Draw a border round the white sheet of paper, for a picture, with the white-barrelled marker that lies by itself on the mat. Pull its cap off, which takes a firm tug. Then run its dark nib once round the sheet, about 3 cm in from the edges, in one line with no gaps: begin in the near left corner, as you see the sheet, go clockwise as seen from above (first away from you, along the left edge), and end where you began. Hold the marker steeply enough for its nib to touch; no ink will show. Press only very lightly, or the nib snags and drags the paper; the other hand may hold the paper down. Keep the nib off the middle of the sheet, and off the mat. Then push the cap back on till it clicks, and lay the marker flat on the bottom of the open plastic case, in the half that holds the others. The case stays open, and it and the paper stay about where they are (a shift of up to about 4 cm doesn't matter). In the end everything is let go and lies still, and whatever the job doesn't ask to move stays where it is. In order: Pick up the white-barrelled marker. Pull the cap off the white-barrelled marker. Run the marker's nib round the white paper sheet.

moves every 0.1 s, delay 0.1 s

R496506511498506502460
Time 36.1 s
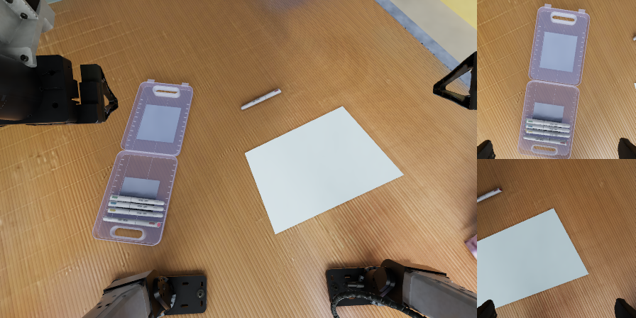C570 R583566302496586551600501506094 L447571294500589547600498505093

R491511521497511505460
R479522540495521508466
R472528554495529510486
R464531559497535510492
R463530559501539509500
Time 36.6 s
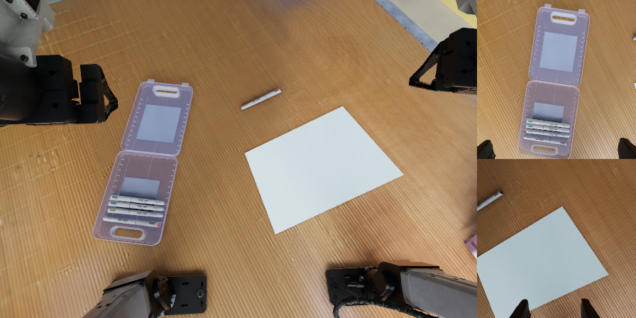C570 R574576313497591541599507491041 L447571294500589547600498505093

R459527554505540508500
R456525551507540507500
R452526546508539507500
R449529543509538506500
R448532536510536505500
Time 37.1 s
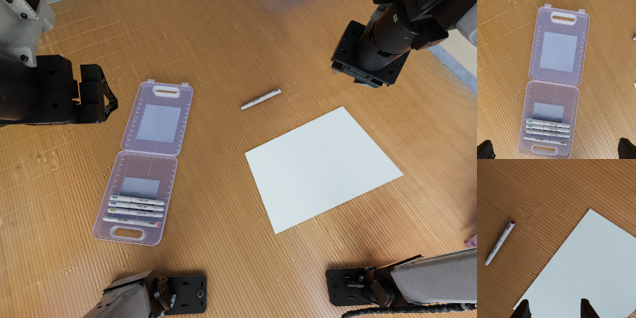C570 R553593329507593537588512454041 L447571294500589547600498505093

R447534533510535505500
R447536528511533504500
R447538525511532504500
R449542520511529503500
R450545517510527502500
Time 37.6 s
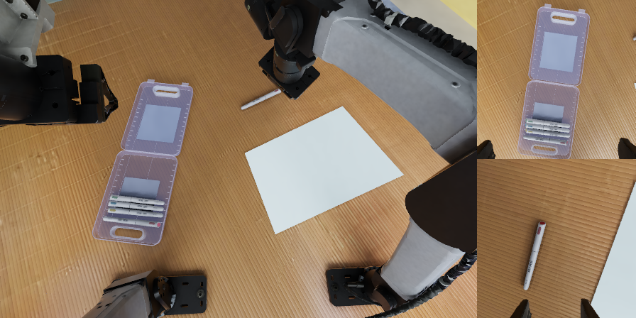C570 R528611337516591538567519428041 L447571294500589547600498505093

R461543515508523500500
R470540514506519499500
R485530512504514497500
R494523510502510496500
R502512506501507496500
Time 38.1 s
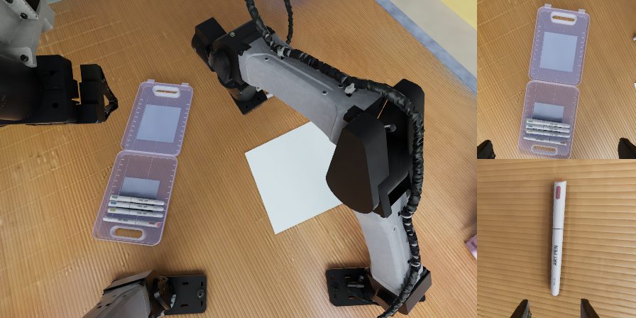C570 R512629341522589539550524417041 L447571294500589547600498505093

R504505502501504496500
R506502498500503495500
R506501498500502495500
R506501498500502495500
R506502498499501495500
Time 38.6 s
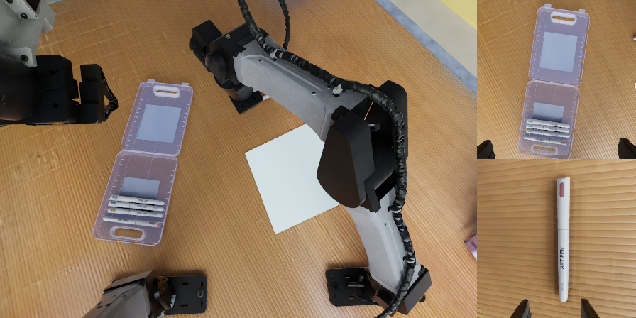C570 R511630343523589539547525415041 L447571294500589546600498505093

R506502498499501495500
R505502498499501495500
R506503498499501495500
R506504498499501495500
R506504498499501495500
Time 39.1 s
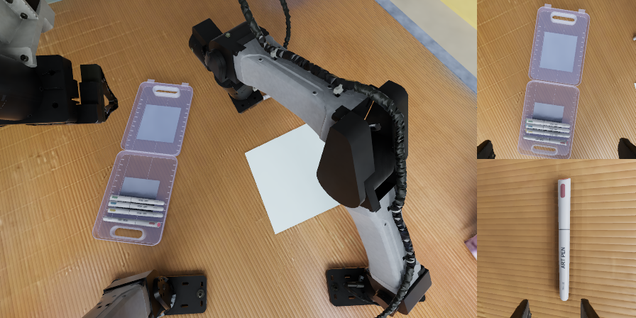C570 R511630343523589540547526415041 L447571294500589546600498505093

R506505498499501495500
R506507498499501494494
R507510498498501493494
R508513498498501492500
R508514497497502492500
R508514497497502492500
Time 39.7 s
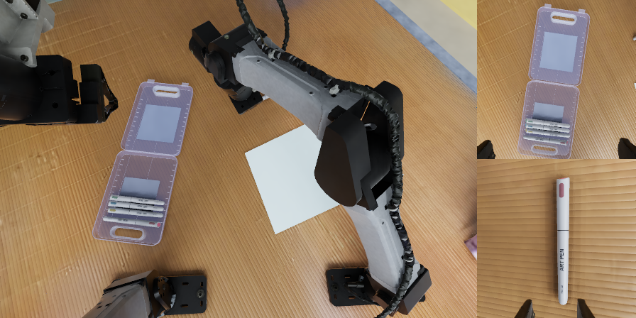C570 R511631343525589539547524415036 L447571294500589546600498505093

R508512497498502492500
R509512497498501492500
R509512497498501492500
R508513498498501492500
R507514498498501493500
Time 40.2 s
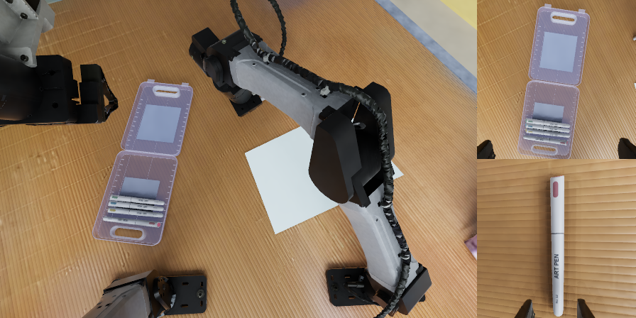C570 R512635343528589537547521414036 L447571294500589546600498505093

R506513498498501494500
R505512499499501494500
R505512500499501495500
R505513500499501495500
R504513501499501495500
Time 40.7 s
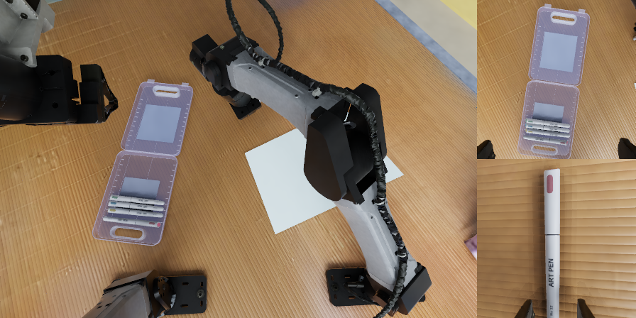C570 R512639343530589535547518414036 L447571294500589546600498505093

R503513502500501495500
R504511502500501496500
R500500500500500500500
R500500500
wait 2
R501503499500500500493
R500505500500500500493
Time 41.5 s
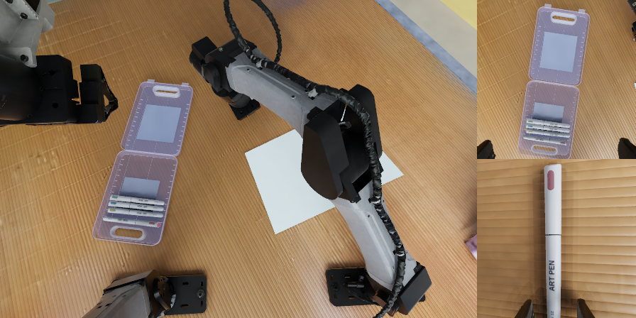C570 R512640343530589535547518414034 L447571294500589546600498505093

R501506499499500499488
R501507499499500499491
R502507498499500499475
R502507498498500499479
R503507497498500498490
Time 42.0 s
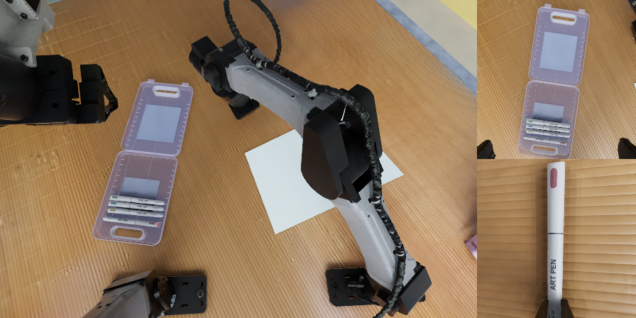C570 R511640344529588537547520414011 L447571294500589546600498505093

R502507497498500498490
R502507496498500498490
R505494493499499500490 L505503502501506502460
R507481490500498501490 L511505503503512504460
R516460478497488505490 L521511505505524509466
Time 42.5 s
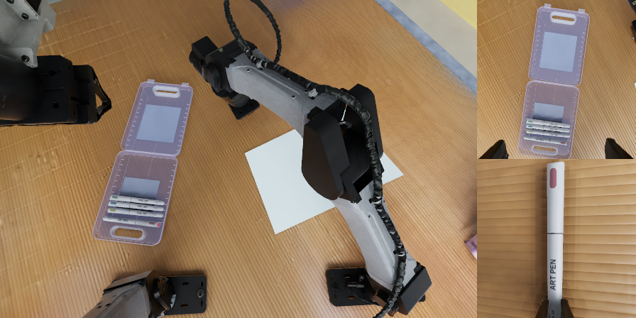C570 R511640344529588537547521414011 L448572294500589546600498503064

R522439470494478510490 L528511507509533512485
R523434465493466514490 L532511508512538515492
R520437469493459518490 L533511511515540516500
R513460466492452517506 L534512512516541516500
R507481462491448515500 L534512512517542516500
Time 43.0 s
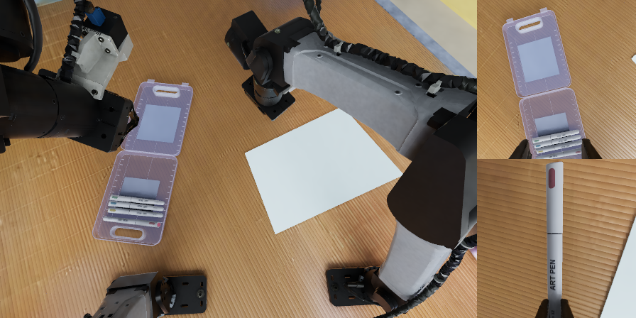C570 R523622331507594532567519428011 L459580295508587549592513463040

R501494458493445514500 L535512512518542516500
R497494457496444516500 L537513510519542516500
R493489458500443519500 L539514509520542516500
R491486460504444521500 L540514508521542515500
R490487459507444522500 L540515507522541515500
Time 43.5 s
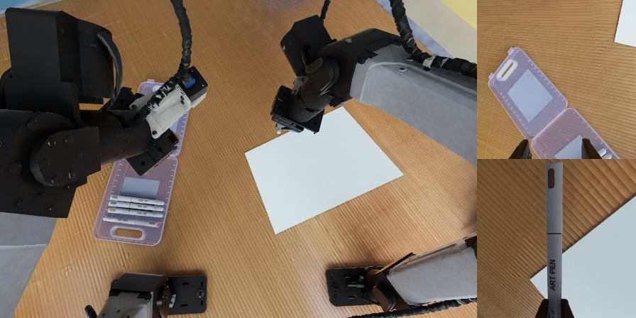C570 R528621315476596514593527475011 L472591296519582554557536426040

R489490457508445524500 L541515506522541515500
R487491456509446526500 L543517504523541514500
R486491456509447528500 L543518504524540514500
R485491458509453527500 L545522503525540513500
R486490461507458526500 L547523503527540512500
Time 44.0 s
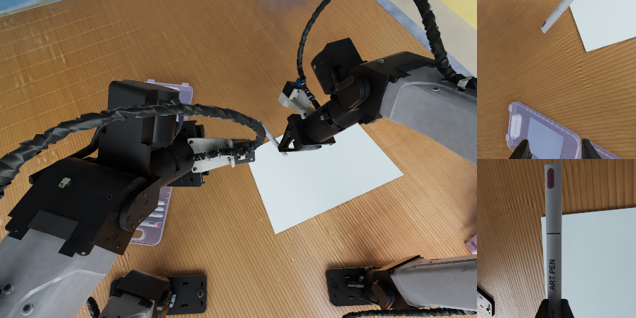C570 R526621301449586494581550531011 L487604295533576556505557418040

R487490467505467522500 L545522506526535510500
R489490473503474519500 L543520509524530507500
R492494479500483514500 L535513514519520503500
R495497484498490509500 L527509517515513501500
R497498487497495507500 L517499515511507499500
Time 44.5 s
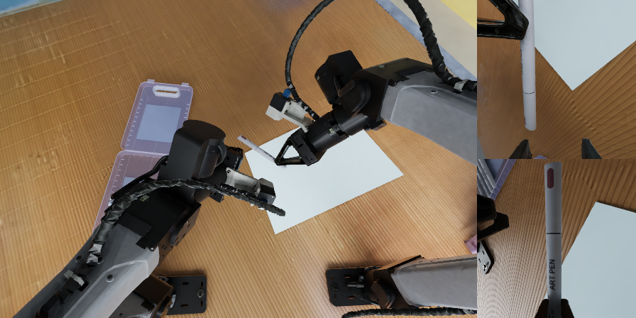C570 R523619294438576481554560560011 L501618295545571554467569436040

R497498489496497505500 L510494511509503498500
R497498490495498505500 L506492507506502498500
R497497492496499504500 L504495504504501498500
R497497492495499504500 L503497502
R497498492495499504500 L502498501
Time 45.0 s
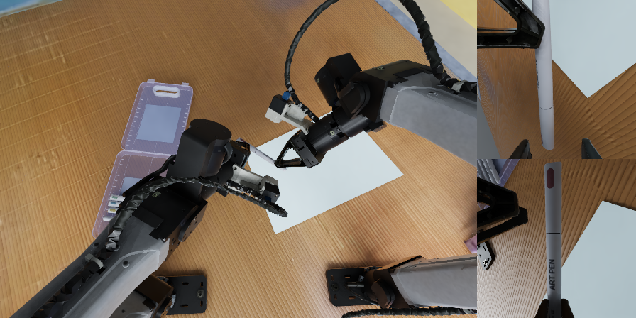C570 R523619293437575479551560561011 L504617298547567557465574442040

R497497492495499504500 L502499501
R497497492496499504500
R498498492496499504500 L502499500
R498498492495499504500 L502499500
R497498492495499504500
R497498492495499504500
R497498492495499504500
R497498492495499504500
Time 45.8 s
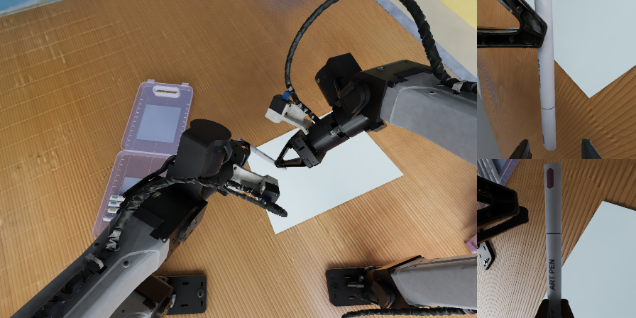C570 R523619293437575479551560562011 L504617298547566558465574443040

R497498492495499504500 L501499500
R497498492495499504500 L501499500
R498498493496500503500
R499498495497500502500
R500499496
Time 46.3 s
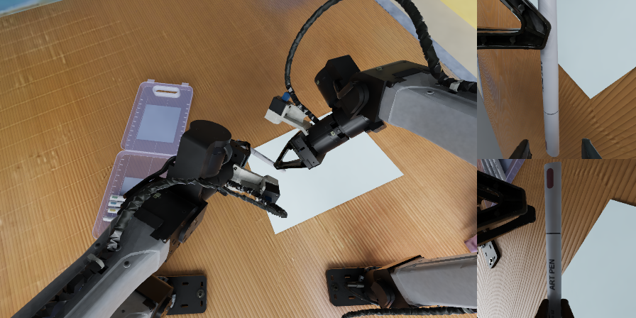C570 R522619291435572477549563560011 L504617298548566558465575444040

R500499498
hold
hold
L503502503500501500494
L506505506500501500494
L508507508
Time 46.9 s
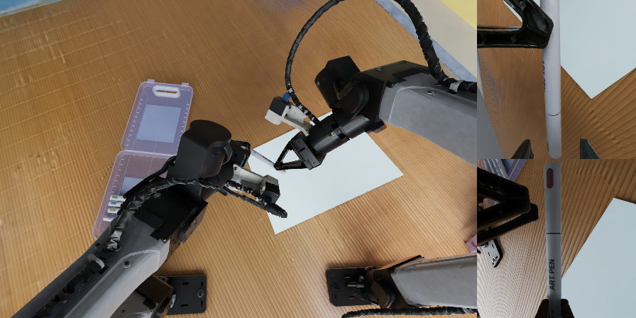C570 R522618291435572476549564559011 L504617298548566559465575444036

L509508509
L507504509500500500495
L506501509501500499495
L504498507501499499491
L504496506501499499494
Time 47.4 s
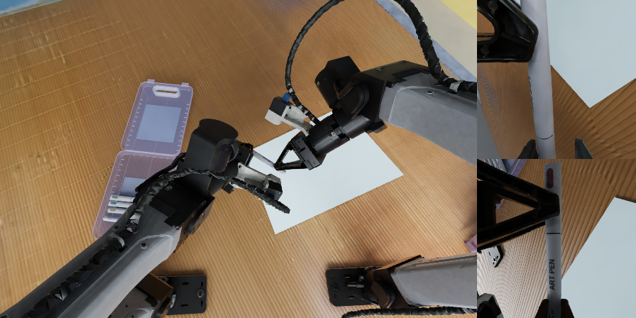C570 R522618291434572476549564559011 L506621300548567557464574443028

L503496505
L502497505
L501497505
L501497505
L501497505500499500475
L501497505500499500475
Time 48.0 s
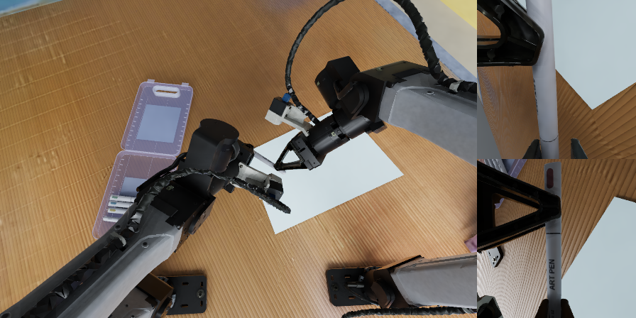C570 R522619291435572476549565559011 L507620300549566557464575444018

L500499504499498500489
L500499504499499500489
L500499504499499500489
L500499504
L500499504
L501499503
L501499503
L501499503
L500499503
L501499503
L501499503
L501499503
L500499503
L500499503
L500499502
hold
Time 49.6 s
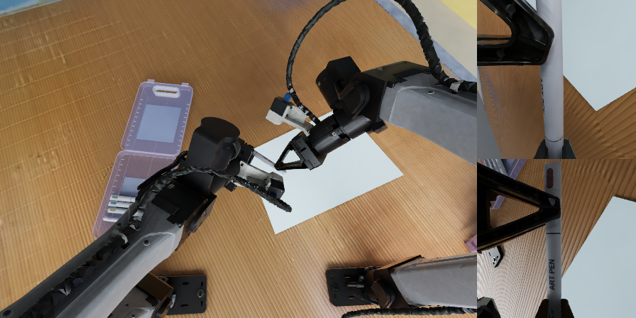C570 R522619291434571476549565559011 L507620301549566557464575444011

hold
hold
hold
hold
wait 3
R500500500500500500522
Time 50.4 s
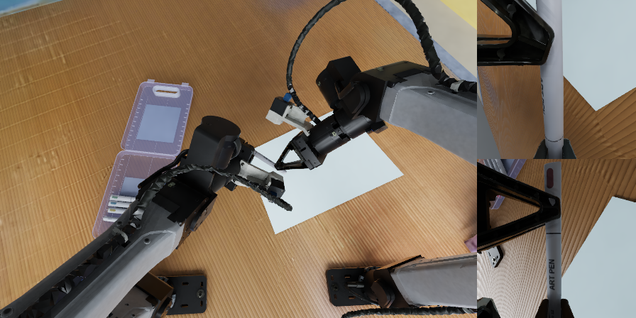C570 R522619291434571476549565559011 L507620301549566557464575444011

R500500500500500500522
R500500500500500500514
hold
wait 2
R500500499504505504500
R500501499507509509500
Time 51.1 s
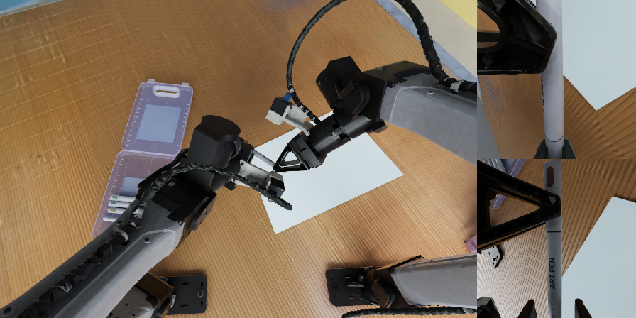C570 R522619291434571476549565559032 L507620301549566557464575444011

R501500498513517516500
R499495504518522521500
R497493510522526525500
R494489517524527527500
R494486521523525526500
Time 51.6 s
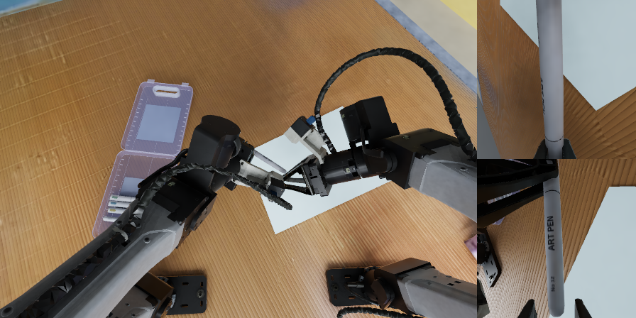C570 R525623284420561500551566556032 L507620301549566557464575444011

R494481524522522524500
R495476525520518520500
R496474523518514516500
R497475521515510511500
R498479518512507507500
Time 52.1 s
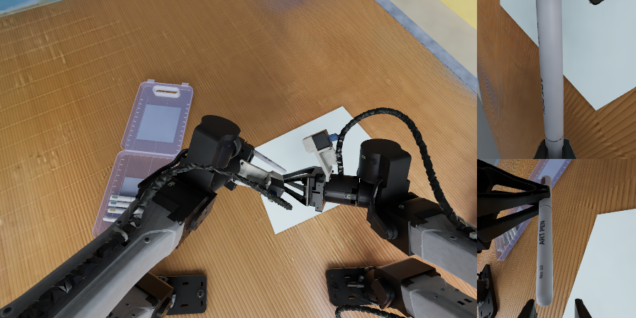C570 R525623286413540527548569554032 L507620301549566557464575444011

R499484514509505504500
R500490510506504502500
R501494507505504501500
R501495506504504501500
R501495506504504501500
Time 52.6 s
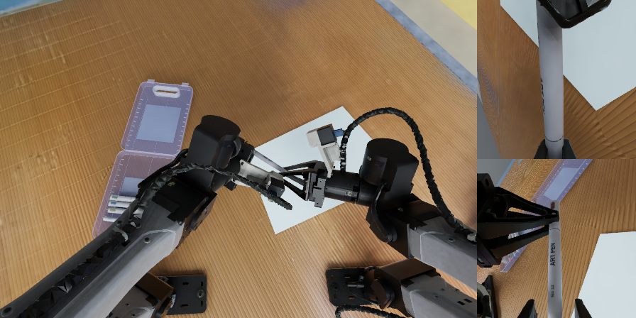C570 R524620288412534532547568557032 L507620301549566557464575444011

R501495506504503501500
R501495506505503500500
R501495506505503500500
R501495506504503500500
R501495506504503500500
R501495506505503500500
R501495506504503500500
R501495506504503500500
R501496506504503500500
R501496506504503500500
R501496506504503500500
R501496506504503500500
R501496506504503500500
R501496505504503501500
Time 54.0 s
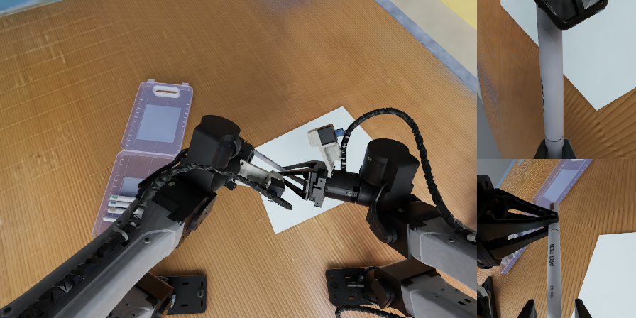C570 R524620289412534533547568557032 L507620301549566557465575444011

R500497503503502501500
R500498502
R500498501
R500498501
hold
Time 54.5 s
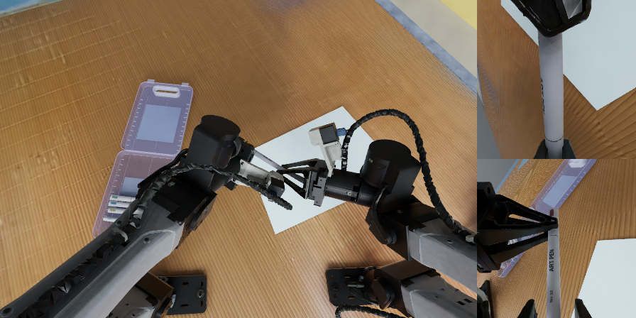C570 R524619289412533535548566557032 L507620301549566557465575444011

hold
R500498502501499500500
R499497503
R499498503
R499497503
R499497503
R499498503
R499497503
R499497503
R499497503
R499498503
R499497503
R499498502
R499497502
R499498502
R499498502
R499497502
R499498502
R499498502
R499497502
R499498502
R499498502
R499498502
R499498502
R499497502
R499498502
R499498501
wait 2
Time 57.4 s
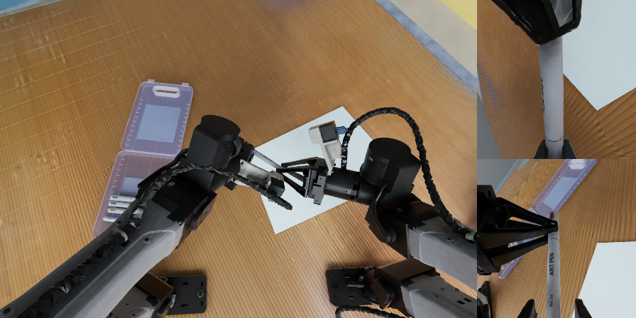C570 R524618290412533535548566558032 L507620301549566557465575444011

hold
R500499500500499500468
R500499500500499500468
R500500499500499500488
R500501499499499500490
R500501499499499500490
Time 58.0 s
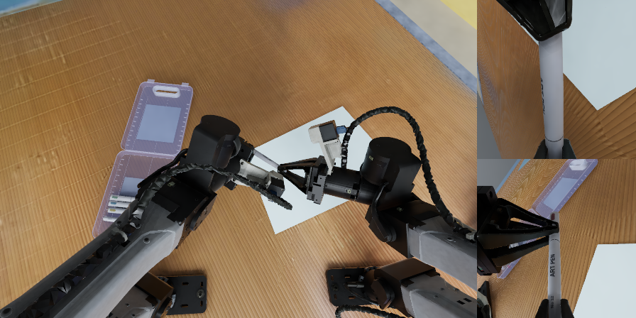C570 R524618290412532535548565559011 L507620301549566557465575444011

R500501499499499500490
R504505493496499500490 L493501505502496502490
R508510487494499500490 L485501510503492505490
R516511478492498500490 L480501514504489506490
R522514471490498500490 L474501517505486508490
R527512468493498500490 L477503513503489507490
R526509471494499500490 L487505505501494505490
R522505476497499499490 L501504496498501501490
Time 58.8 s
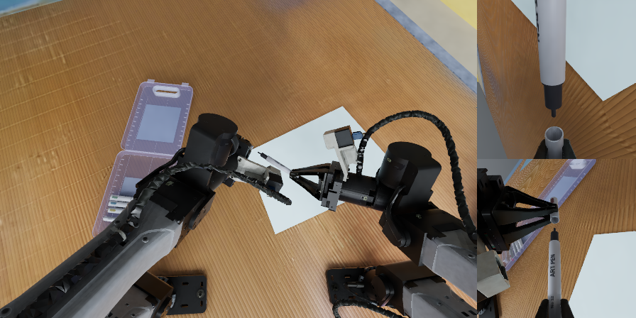C570 R531617287412531536547566559011 L505619304544565562466576444011

R517503478499497500490 L513504488496507498490
R514496481501490492490 L506503493496507498490
R514488486503485484490 L496502501496505499490
R508483489508476476490 L480500510497502500490
R501493483507469471490 L467497517498499501490
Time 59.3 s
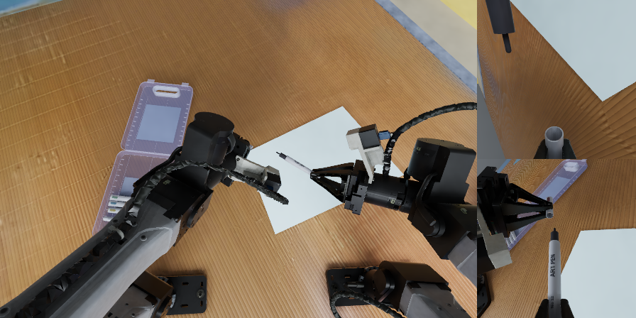C570 R540611286414538535551554567011 L504619304547565560467576444011

R497507477505465469504 L461493517498497501490
R496511474505462467500 L460492513498496501490
R498510476507460469500 L459491507498495501490
R500510478508459470500 L458489503498494500490
R502512479507458471490 L457487498499492500490
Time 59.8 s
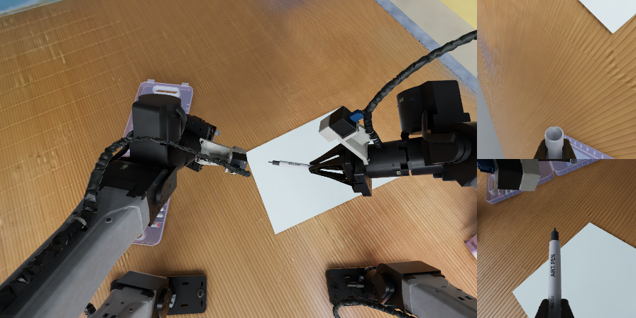C570 R536607287424564508530524593011 L485616311539565565474576440011

R503512480506457472490 L457486495499491500490
R504512482504456473504 L464489492498491500490
R505512483503455474500 L469492490497492500490
R505513484502454475500 L479495491497495500490
R506512484501454475490 L484497492497496500490
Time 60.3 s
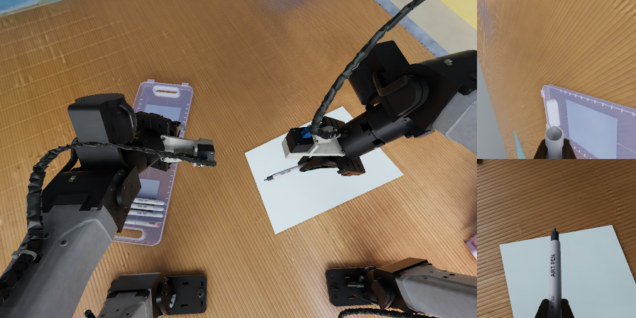C570 R531609287450585486479504598011 L467611310527564572485577437011

R506514485499453475490 L493498494
R507515486498453475504 L498499496
R509517486495458477500 L501499497
R511517486493463478500 L502498498
R515517486491472481490 L502498498
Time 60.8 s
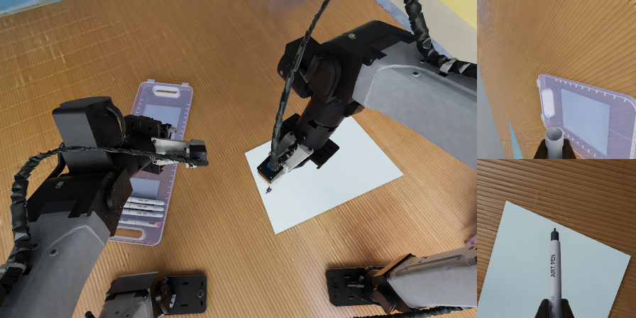C570 R526615287484595474430507571011 L464611308525565572488576436011

R516516485489480483490 L502498499
R518510484490488486508 L502497499
R517503484491493489500 L502498499
R516498483492496491500 L502498499
R515497483492498492500 L502498499
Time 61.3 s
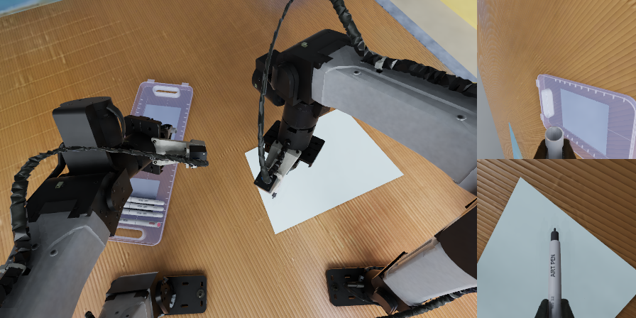C570 R526621287500596471418517554011 L464611308525565572488576436011

R514498483492499493500 L502498499
R513498483492499493500 L502498499
R513498483492499493500 L501498499
R513498483492500493500
R513498483492500493500
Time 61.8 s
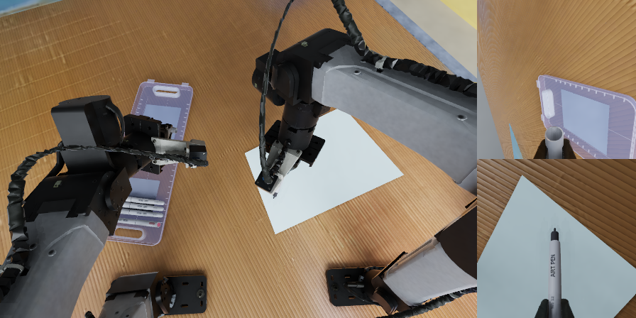C570 R526620287501596471417517554011 L464610308525565571487575436011

R513498483492500493500
R513498483492500493500
R513498483492500493500
R512498484492500493500
R510499486493500494500
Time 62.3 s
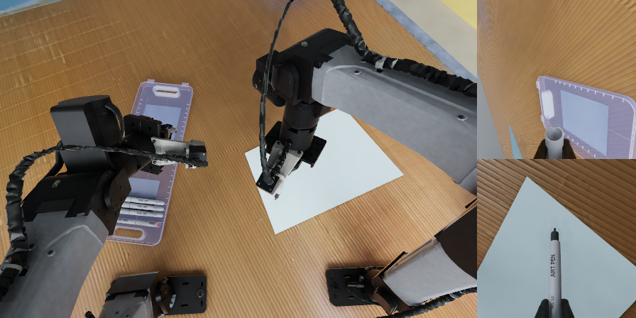C570 R527620286502595470418519553011 L464610308526566571487575435011

R508500489495500496500
R506500492496500497500
R505501493496500497500
R505501493496500497500
R505501493496500497500
R505501493496500497505
R505501493496500497500
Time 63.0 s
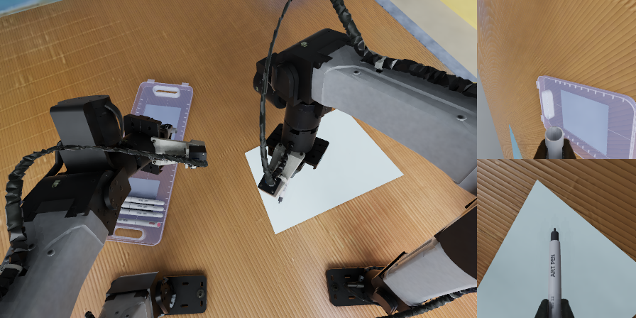C570 R529620285505594467418522553011 L464610308526566571487575435011

R504501494497500498500
R503500495498500498500
R503500495
R503500495498500498509
R503500495
R503500496
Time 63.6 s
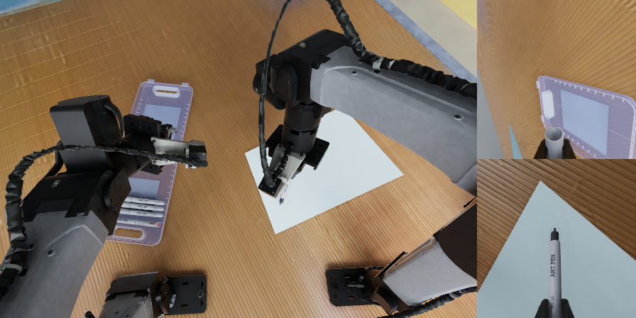C570 R529620284506594467418523552011 L464610308526566571487575435011

R503500495
R503500495
R503500496
R503500496
R503500496
R503500496
R503500496
R503501496
R502501497
R501501498
R502507497497500498500
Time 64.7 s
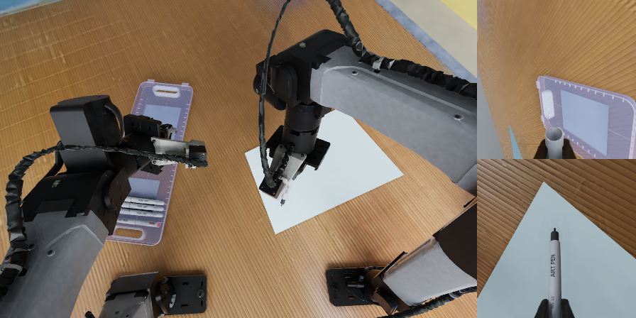C570 R529620284507594466418525552011 L464610308526566571487575435011

R502513496495500496500
R503518495493500495500
R503520494493500494500
R503517495494500495500
R502514496495500495500
R502511497496500496500
